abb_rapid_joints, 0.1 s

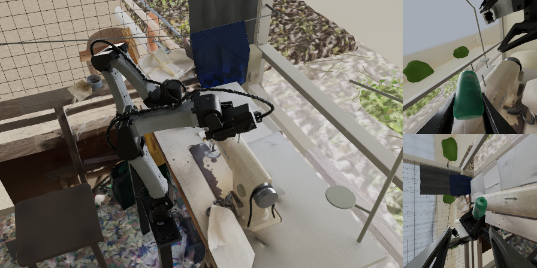R joints -21 72 84 -79 -63 13, 262 -169 353, 47 77 -42, -3 -46 -89, 65. L joints -52 75 34 41 -9 18, 277 -82 276, 73 -68 1, -65 -70 -31, 41. Camera -159 -1008 1100, 28 69 -66, 93 -37 0
T_ROB_R: MoveAbsJ [-20.7,72.2,83.8,-79.3,-62.9,12.5], vmax, fine, tool0;
T_ROB_R: g_MoveTo 65.1;
T_ROB_L: MoveAbsJ [-52.1,75.0,34.3,41.4,-8.9,18.3], vmax, fine, tool0;
T_ROB_L: g_MoveTo 41.4;

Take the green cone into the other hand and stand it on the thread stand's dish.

T_ROB_R: g_MoveTo 65.4;
T_ROB_L: MoveAbsJ [-51.3,74.4,35.4,43.7,-7.1,18.7], vmax, fine, tool0;
T_ROB_L: g_MoveTo 36.1;
